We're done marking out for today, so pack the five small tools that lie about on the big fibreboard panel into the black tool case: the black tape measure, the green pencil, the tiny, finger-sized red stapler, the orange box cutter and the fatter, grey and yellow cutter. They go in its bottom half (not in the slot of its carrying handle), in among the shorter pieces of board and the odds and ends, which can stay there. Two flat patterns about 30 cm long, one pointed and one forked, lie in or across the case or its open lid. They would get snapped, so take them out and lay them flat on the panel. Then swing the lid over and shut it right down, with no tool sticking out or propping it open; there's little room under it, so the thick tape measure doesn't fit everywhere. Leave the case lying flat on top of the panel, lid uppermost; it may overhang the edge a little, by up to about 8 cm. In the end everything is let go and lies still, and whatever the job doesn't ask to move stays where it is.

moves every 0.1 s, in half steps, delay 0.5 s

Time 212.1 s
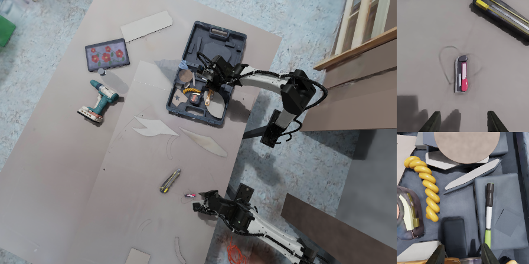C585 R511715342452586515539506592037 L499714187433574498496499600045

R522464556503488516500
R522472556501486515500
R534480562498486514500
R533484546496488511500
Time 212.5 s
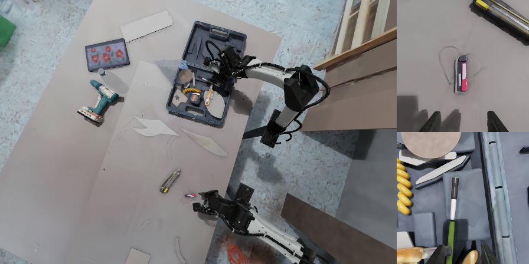C585 R518714351449584515538507592037 L499714187433574498496499600045

R534484544496488511500
R532482544496486511500
R536482556497486512500
R534482544496490511500
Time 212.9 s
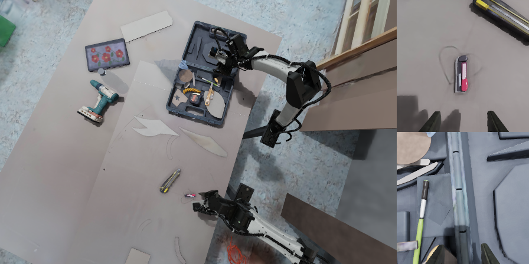C585 R523712363444581517537506593037 L499714187433574498496499600045

R535484541494490512500
R535484541494488512500
R539486554495488513500
R537486540494490512500
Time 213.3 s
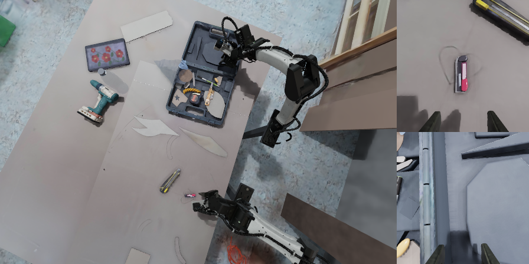C585 R529712373443580517536506593037 L499714187433574498496499600045

R539488539494490512500
R534490539494488512500
R537492551494488512500
R535492536494490510500
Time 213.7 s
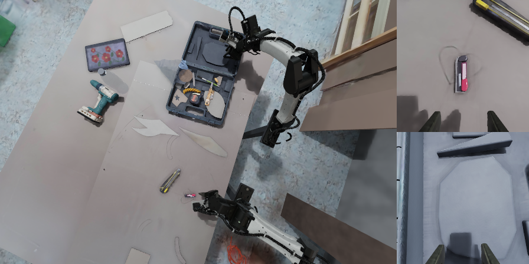C585 R536711384441579517535506593037 L499714187433574498496499600045

R540496534492492511500
R539498535492490511500
R540502547492490511500
R535500532492492511500
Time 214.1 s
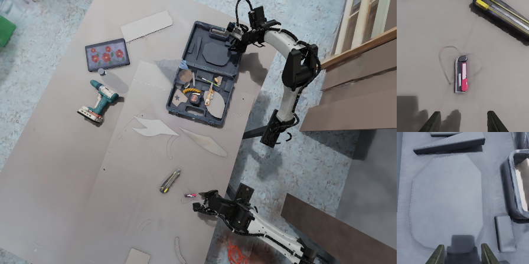C585 R542712394440578517534506594037 L499714187433574498496499600045

R540502528494492512500
R536500525499492512500
R534500535504492514500
R532500531504494514500
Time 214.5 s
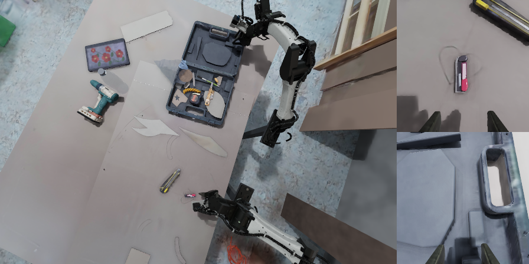C585 R549714405440578517533505594037 L499714187433574498496499600045

R524496517500494513500
R517492512494494512500
R512490507490492511500
R513492505487494510500
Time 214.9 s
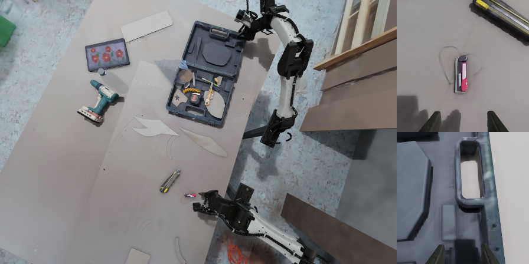C585 R555716413439577519533503594037 L499714187433574498496499600045

R516498492482494509500
R518502478482498509500
R514502469480498509500
R509500467482498509500
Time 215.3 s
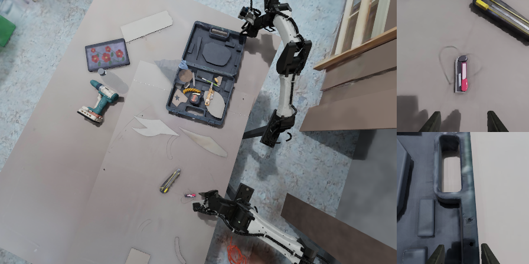C585 R558717420439576521532500595037 L499714187433574498496499600045

R504494476487496510500
R505490482492496511500
R504490485494496510500
R502490486494496512500
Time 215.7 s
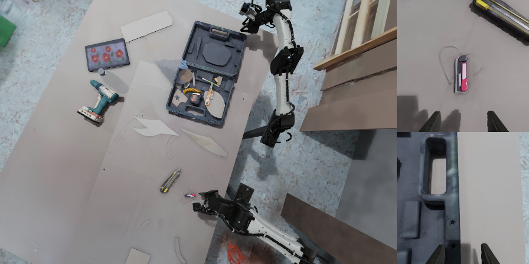C585 R560718422439577520532501595037 L499714187433574498496499600045

R504492489494498510500
R501496493494498507500
R499498494
R496498497
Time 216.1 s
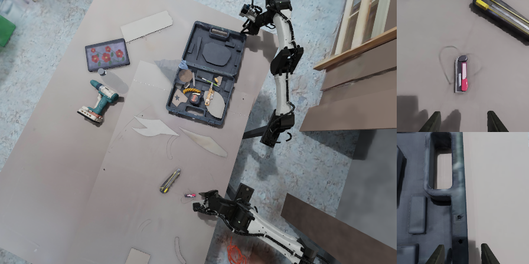C585 R560718421439577518532503595037 L499714187433574498496499600045

R497498499
hold
hold
hold
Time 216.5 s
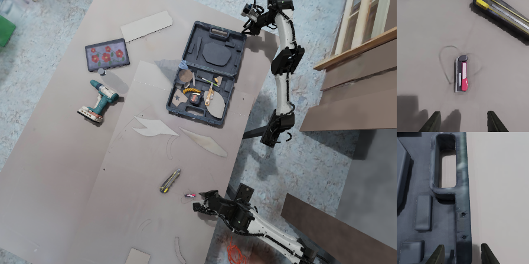C585 R561717420436575516531507595037 L499714187433575498496499600045

hold
L479520499
L461540497
L445548497502502504500
L449528504503504507500
L441504515506508517500
L437492517508508523500
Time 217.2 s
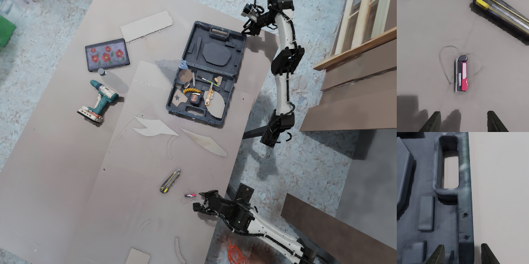C585 R561717419435575515531508595037 L499714187433575499497499600045

L441502510507506519500
L452506507505504515500
L455500508504504514500
L455492508505504515500
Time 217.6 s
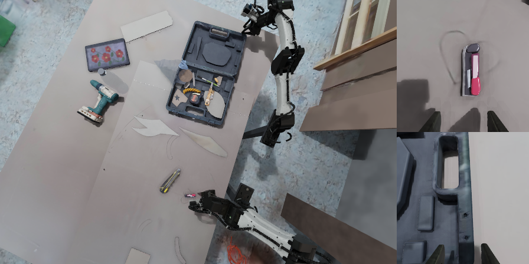C585 R561717419435575515531508595037 L496724185439579496495502600045

L459494506504502514500
L462494505504502514500
L464496504503502512500
L472498502502502510500
